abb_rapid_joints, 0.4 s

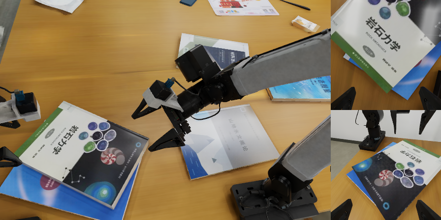R joints 33 90 37 -5 -61 -52, 166 -20 109, -27 87 -40, 96 28 -5, 95. L joints 3 66 42 -64 22 81, 175 257 102, 6 -37 -93, -98 -20 1, 95. Camera -112 28 567, 58 -18 -80, -18 -98 9
T_ROB_R: MoveAbsJ [33.5,90.1,36.9,-4.8,-61.4,-51.6], vmax, fine, tool0;
T_ROB_R: g_MoveTo 94.6;
T_ROB_L: MoveAbsJ [3.5,66.0,42.2,-63.7,21.9,81.3], vmax, fine, tool0;
T_ROB_L: g_MoveTo 94.6;

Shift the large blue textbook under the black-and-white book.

T_ROB_R: MoveAbsJ [32.8,90.1,36.8,-3.5,-59.2,-51.2], vmax, fine, tool0;
T_ROB_L: MoveAbsJ [4.2,65.8,42.7,-65.0,19.9,82.0], vmax, fine, tool0;
